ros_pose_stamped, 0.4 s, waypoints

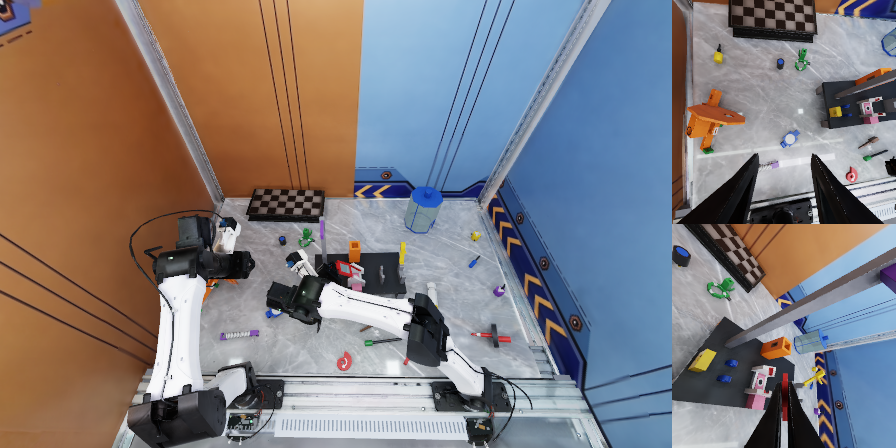R 286 74 208, 89 -28 -36, 14 -58 80, 5. L 262 312 254, 52 -19 -83, -9 -98 17, 54. Camera -131 52 897, 64 1 -77, 1 -100 -1
right_pose: {position: {x: 0.2864, y: 0.0745, z: 0.2079}, orientation: {x: 0.768, y: 0.296, z: 0.446, w: 0.351}}
right_gripper: {position: 0.0054}
left_pose: {position: {x: 0.2621, y: 0.3123, z: 0.2543}, orientation: {x: 0.957, y: -0.022, z: 0.273, w: 0.094}}
left_gripper: {position: 0.0538}

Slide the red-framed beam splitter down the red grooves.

right_pose: {position: {x: 0.3183, y: 0.0769, z: 0.1779}, orientation: {x: 0.799, y: 0.204, z: 0.464, w: 0.323}}
right_gripper: {position: 0.0000}
left_pose: {position: {x: 0.2397, y: 0.3500, z: 0.2003}, orientation: {x: 0.960, y: 0.003, z: 0.279, w: 0.003}}
left_gripper: {position: 0.0527}
